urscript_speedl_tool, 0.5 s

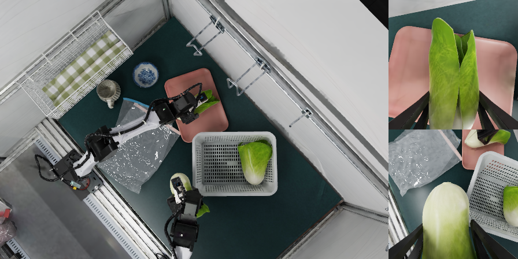R -51 1203 -132, -12 89 43, 94 -4 33, 75. L -19 1340 223, 44 87 23, 48 -1 -88, 71. Camera 1398, -1 100 9, 100 1 0

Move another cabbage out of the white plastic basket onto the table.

speedl(in_tool([-0.047, -0.102, 0.046, 0.15, 0.05, -0.21]), a=5) # right
rq_move(159) # right
speedl(in_tool([0.000, 0.001, 0.000, 0.00, 0.00, 0.00]), a=5) # left
rq_move(168) # left
